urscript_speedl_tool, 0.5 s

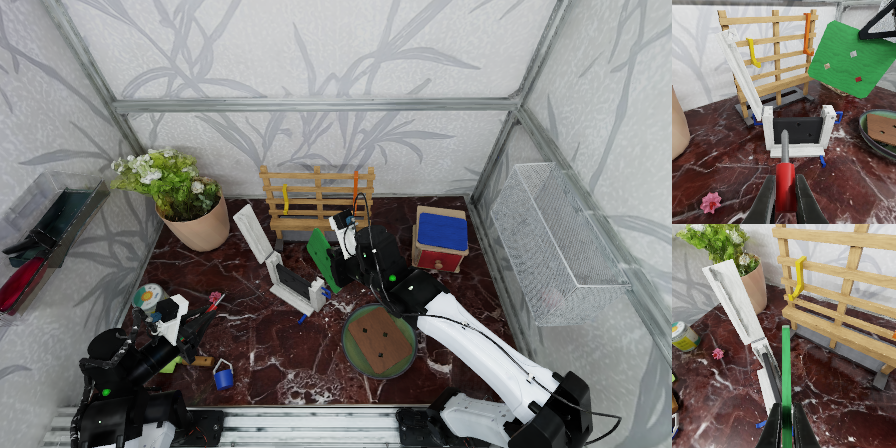R -14 608 414, -57 47 67, 80 14 58, 6. L -287 668 297, 57 21 80, 82 0 -58, 12. Camera 898, -1 78 63, 100 1 0

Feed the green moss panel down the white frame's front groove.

speedl(in_tool([0.017, -0.050, 0.093, 0.16, -0.30, -0.24]), a=5) # right
rq_move(255) # right
speedl(in_tool([0.000, 0.000, 0.000, 0.00, 0.00, 0.00]), a=5) # left
rq_move(255) # left
